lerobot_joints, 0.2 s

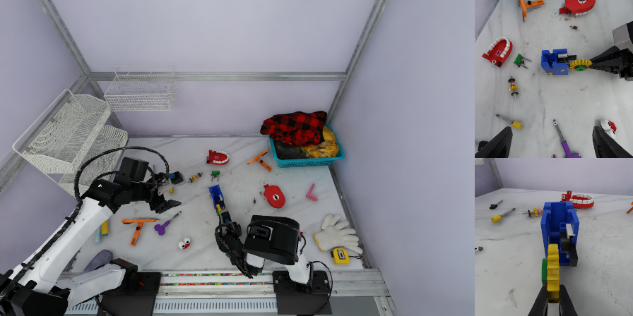R joints 72 113 21 71 48 18, 227 -14 56, 90 35 -26, 36 -93 -3, 11. L joints -19 64 62 -53 22 45, 250 147 228, 37 -53 -76, -91 -37 -18, 78. Camera -105 -70 883, 62 -1 -79, -1 -100 1
{"right_j1.pos": 71.8, "right_j2.pos": 113.3, "right_j3.pos": 21.1, "right_j4.pos": 71.5, "right_j5.pos": 47.6, "right_j6.pos": 17.6, "right_grip.pos": 12, "left_j1.pos": -19.3, "left_j2.pos": 64.5, "left_j3.pos": 62.1, "left_j4.pos": -53.0, "left_j5.pos": 22.5, "left_j6.pos": 45.1, "left_grip.pos": 85}

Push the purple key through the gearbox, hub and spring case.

{"right_j1.pos": 71.3, "right_j2.pos": 114.5, "right_j3.pos": 20.7, "right_j4.pos": 73.2, "right_j5.pos": 47.3, "right_j6.pos": 16.2, "right_grip.pos": 0, "left_j1.pos": -16.5, "left_j2.pos": 61.3, "left_j3.pos": 61.3, "left_j4.pos": -57.9, "left_j5.pos": 17.3, "left_j6.pos": 34.0, "left_grip.pos": 86}
